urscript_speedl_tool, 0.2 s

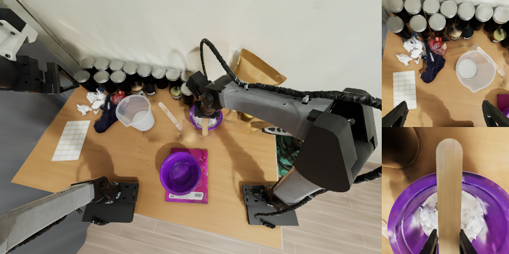R 64 507 277, 0 96 26, 100 2 -4, 28. L -349 247 227, 0 86 51, 100 3 -4, 93. Camera 572, 0 92 38, 100 0 0

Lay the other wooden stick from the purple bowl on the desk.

speedl(in_tool([-0.001, 0.000, -0.002, 0.00, 0.00, 0.00]), a=5) # right
rq_move(202) # right
speedl(in_tool([0.000, 0.000, 0.000, 0.00, 0.00, 0.00]), a=5) # left
rq_move(0) # left
